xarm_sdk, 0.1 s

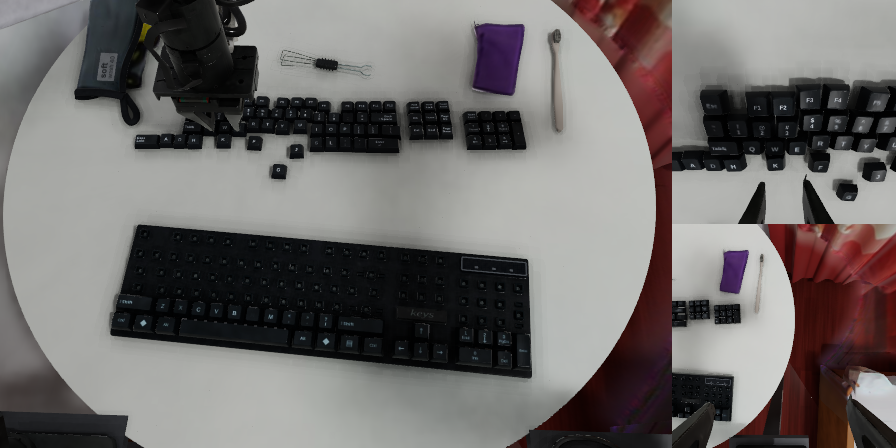R 280 -354 295, 45 2 -89, -1 -100 -3, 92. L 381 140 45, 1 0 -100, 1 -100 0, 24. Camera 26 -13 535, 42 3 -91, 3 -100 -2
right.set_servo_cartesian([279.9, -353.9, 295.4, -178.2, -27.0, -1.2])
right.set_gripper_position(850)
left.set_servo_cartesian([380.6, 140.1, 45.4, -179.9, -0.5, 0.4])
left.set_gripper_position(221)

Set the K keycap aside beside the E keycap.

right.set_servo_cartesian([279.8, -353.8, 295.7, -178.2, -27.1, -1.2])
left.set_servo_cartesian([378.8, 147.0, 37.1, -179.2, 0.5, 0.9])
left.set_gripper_position(217)
